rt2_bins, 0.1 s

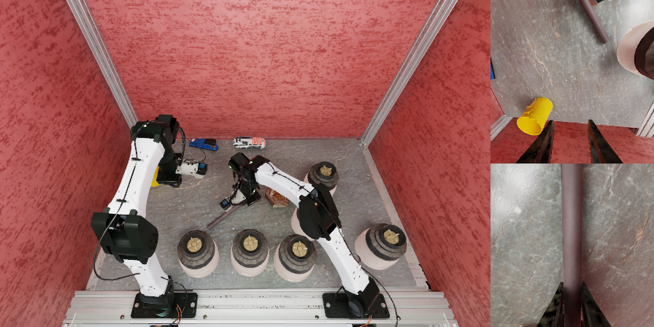R 360 62 38, 0 19 -98, 77 62 12, 20. L 332 280 230, 11 -1 -99, -99 0 -11, 40. Camera -116 59 882, 62 -1 -78, 0 -100 1

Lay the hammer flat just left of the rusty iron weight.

0 128 128 128 128 127 128 255 128 128 128 128 128 128 146
